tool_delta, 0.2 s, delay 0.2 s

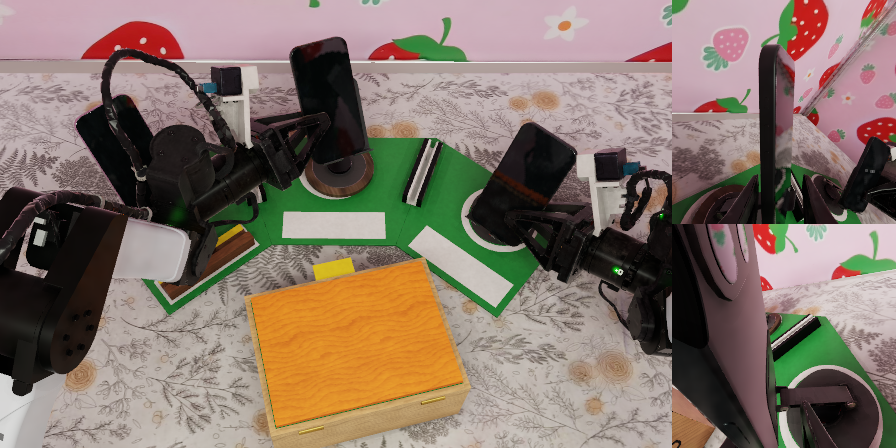R 222 697 444, -77 19 61, 61 49 62, 34. L -31 645 546, 78 -4 63, 51 -55 -66, 32. Camera 759, 0 85 53, 100 0 0

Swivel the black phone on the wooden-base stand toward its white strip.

R515490480503503495501 L492480507497494500501
